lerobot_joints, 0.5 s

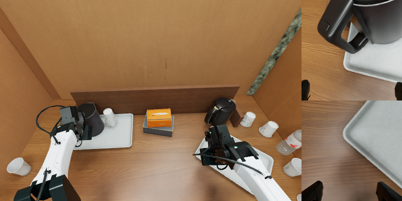R joints 8 62 50 -60 2 7, 220 -227 152, 32 0 -95, 1 -100 1, 54. L joints 18 85 66 -37 -14 16, 345 406 184, 44 39 -81, 19 -92 -34, 87. Camera -43 31 820, 69 0 -73, -2 -100 -2
{"right_j1.pos": 8.3, "right_j2.pos": 61.6, "right_j3.pos": 49.6, "right_j4.pos": -59.8, "right_j5.pos": 2.4, "right_j6.pos": 6.6, "right_grip.pos": 62, "left_j1.pos": 18.1, "left_j2.pos": 84.6, "left_j3.pos": 65.5, "left_j4.pos": -37.3, "left_j5.pos": -14.0, "left_j6.pos": 16.3, "left_grip.pos": 99}

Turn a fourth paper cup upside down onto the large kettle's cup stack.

{"right_j1.pos": 8.3, "right_j2.pos": 61.6, "right_j3.pos": 49.6, "right_j4.pos": -59.8, "right_j5.pos": 2.4, "right_j6.pos": 6.6, "right_grip.pos": 61, "left_j1.pos": 31.5, "left_j2.pos": 96.6, "left_j3.pos": 86.3, "left_j4.pos": -57.4, "left_j5.pos": -9.2, "left_j6.pos": 46.3, "left_grip.pos": 100}
